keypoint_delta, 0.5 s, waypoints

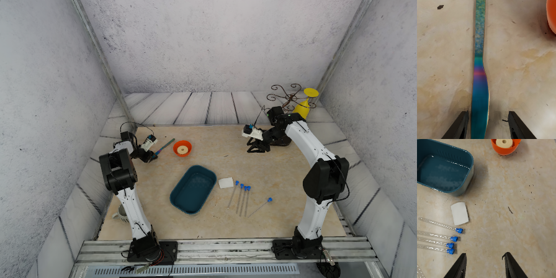R 195 662 519, -63 77 8, 13 1 99, 43. L -336 848 608, 41 80 44, 78 -6 -62, 43. Camera 871, 0 76 65, 100 1 0

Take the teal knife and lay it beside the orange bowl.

R500500500500500496501500505 L486431486506494507500489515
